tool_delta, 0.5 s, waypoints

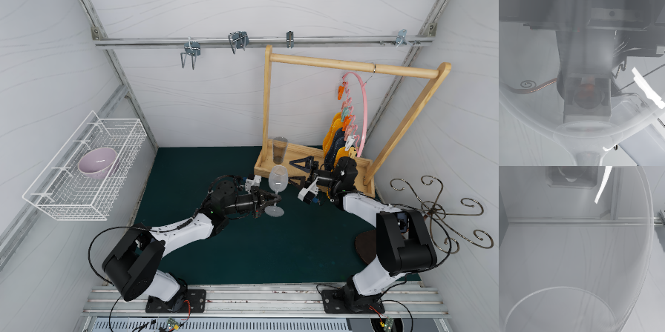R 147 607 501, -96 0 27, 0 -100 -1, 91. L 88 611 384, 99 2 15, 1 -100 4, 6. Camera 866, -1 75 66, 100 1 0

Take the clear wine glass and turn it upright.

R545544474495485533501 L527500505499513531494
